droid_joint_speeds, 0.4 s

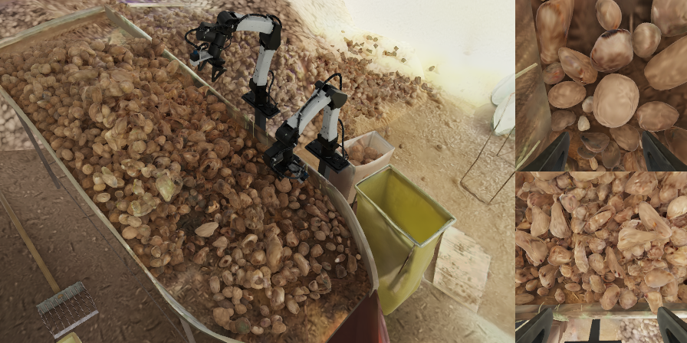R joints -13 76 98 -83 -6 -10, 275 -276 312, 48 -1 -87, -2 -100 0, 94. L joints -1 93 65 -65 0 -96, 265 225 80, -6 0 -100, 99 9 -6, 69. Camera 1114 997 1516, -42 -47 -78, -75 66 0

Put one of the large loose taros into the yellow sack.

[0.00, 0.00, 0.00, 0.00, 0.00, 0.00, 0.00, -0.01, 0.06, -0.13, 0.19, -0.01, 0.00, 0.28]
